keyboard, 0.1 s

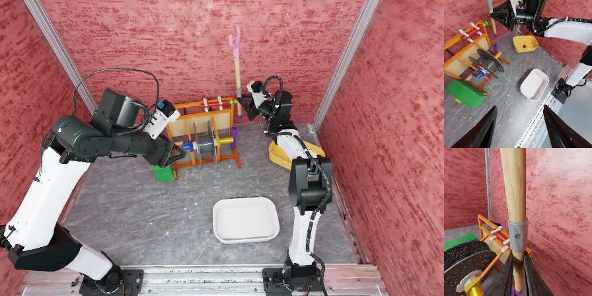R 76 557 708, -77 -1 64, 63 -16 76, 16. L -129 473 385, 61 69 40, 67 -18 -72, 70. Camera 883, 0 77 63, 100 0 0

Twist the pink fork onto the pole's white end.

R> a2 f8 w4 x16 L> x1
